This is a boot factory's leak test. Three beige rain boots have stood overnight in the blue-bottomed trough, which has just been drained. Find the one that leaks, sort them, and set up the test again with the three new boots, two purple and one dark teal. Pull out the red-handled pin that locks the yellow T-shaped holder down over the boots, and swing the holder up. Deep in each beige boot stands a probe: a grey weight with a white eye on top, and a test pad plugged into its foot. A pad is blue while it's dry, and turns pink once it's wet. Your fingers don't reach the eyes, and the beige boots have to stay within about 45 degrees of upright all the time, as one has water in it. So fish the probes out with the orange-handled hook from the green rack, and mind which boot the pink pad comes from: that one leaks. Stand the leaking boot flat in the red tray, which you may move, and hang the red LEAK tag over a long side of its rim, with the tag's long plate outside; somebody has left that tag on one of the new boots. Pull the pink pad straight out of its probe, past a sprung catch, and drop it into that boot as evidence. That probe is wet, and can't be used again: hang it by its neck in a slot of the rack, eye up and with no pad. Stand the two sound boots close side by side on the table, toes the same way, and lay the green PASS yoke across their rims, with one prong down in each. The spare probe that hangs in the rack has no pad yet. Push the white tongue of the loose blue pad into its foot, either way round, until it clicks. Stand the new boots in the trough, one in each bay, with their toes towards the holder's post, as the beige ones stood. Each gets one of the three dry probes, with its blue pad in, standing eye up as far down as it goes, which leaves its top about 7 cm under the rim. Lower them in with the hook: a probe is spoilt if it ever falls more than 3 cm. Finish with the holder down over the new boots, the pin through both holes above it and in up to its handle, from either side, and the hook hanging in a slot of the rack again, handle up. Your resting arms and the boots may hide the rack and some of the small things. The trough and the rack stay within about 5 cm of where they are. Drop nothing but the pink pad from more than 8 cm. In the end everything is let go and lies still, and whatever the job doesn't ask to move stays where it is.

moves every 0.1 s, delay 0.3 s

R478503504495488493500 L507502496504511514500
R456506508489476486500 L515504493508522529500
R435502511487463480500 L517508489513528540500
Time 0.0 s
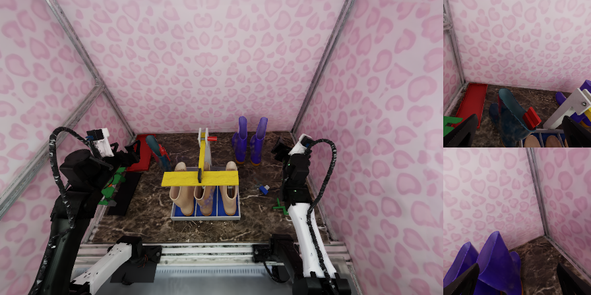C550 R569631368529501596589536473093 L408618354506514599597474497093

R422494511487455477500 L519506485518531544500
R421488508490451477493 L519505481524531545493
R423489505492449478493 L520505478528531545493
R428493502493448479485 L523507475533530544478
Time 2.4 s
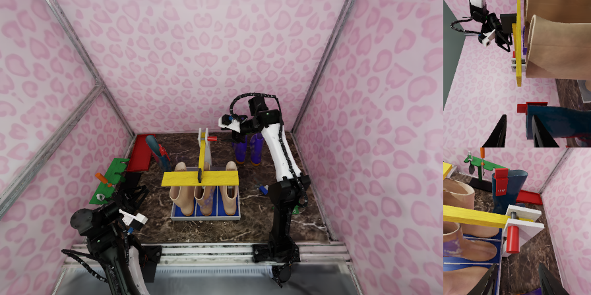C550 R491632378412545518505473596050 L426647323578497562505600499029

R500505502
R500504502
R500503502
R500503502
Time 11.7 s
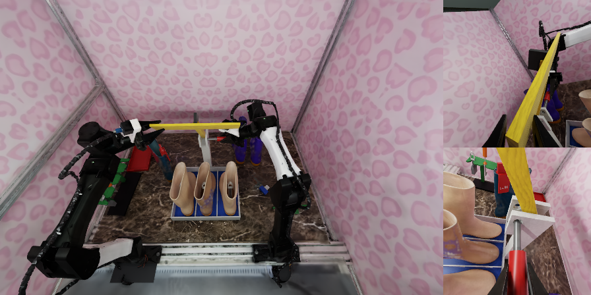C550 R491640378411543515505476597021 L445599363588485544546542422029

L493483549472506481500
R494498502501501500490 L492489547474505483500
R489498503 L492493548475505484500
R484498502 L491499548478504486500
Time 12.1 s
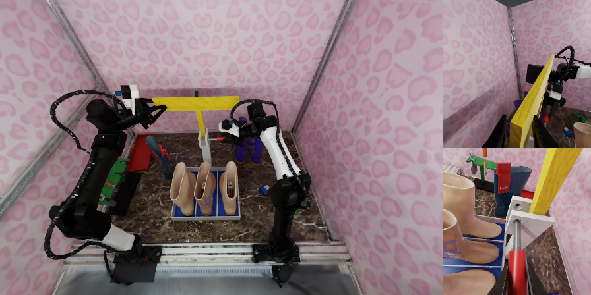C550 R491640378411543515505476597021 L446592382589481541543502410029

R481499502 L490505548481502488500
R481500502 L490506535486500491500
R481500503 L490506523491498494500
R481501501 L490505515494497496500
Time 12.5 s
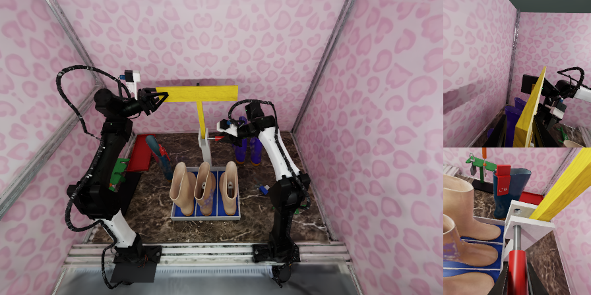C550 R488639379411543515504475597021 L446590395590478539534478409029

R480501500 L490505514496497498500
R484502500 L490506513497497498500
R488502500 L490506513498496499500
R492501500 L492508513497497499500
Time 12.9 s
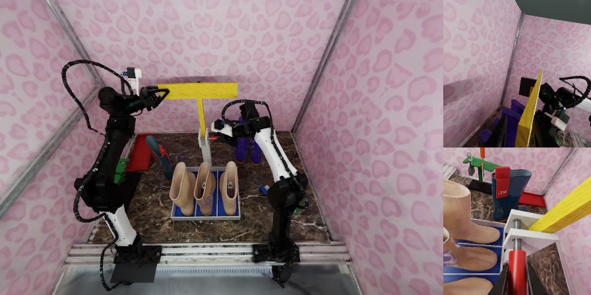C550 R484639378412544516505475597021 L446590399589477538531469410029

R495501500 L494508512497497499500
R495502500 L495507510497498499500
R495502500 L497506508498498499500
R496502500 L498505505
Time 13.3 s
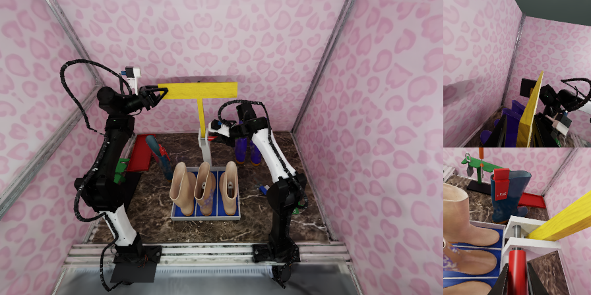C550 R481639378412544517506474597021 L445590400589476539532469410029

R498501500 L499504504
L499504504
L499504504
L499504504
